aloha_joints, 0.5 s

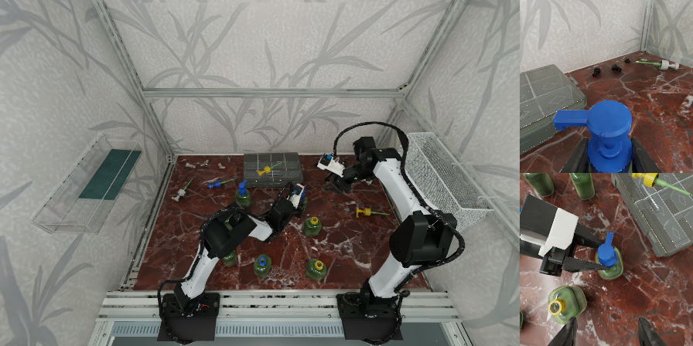R joints 3 101 96 -69 -34 -57, 372 -190 225, 21 58 -79, 91 -40 -6, 47. L joints -51 125 62 53 -15 -2, 396 -109 112, 80 -58 -17, -58 -81 1, 32. Camera -115 56 886, 64 1 -77, 1 -100 -1
[-0.895, 2.181, 1.087, 0.931, -0.263, -0.035, 0.34, 0.049, 1.757, 1.677, -1.205, -0.600, -0.995, 0.51]

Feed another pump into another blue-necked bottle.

[-0.894, 2.181, 1.089, 0.914, -0.261, -0.036, 0.64, 0.049, 1.757, 1.677, -1.205, -0.601, -0.995, 0.50]
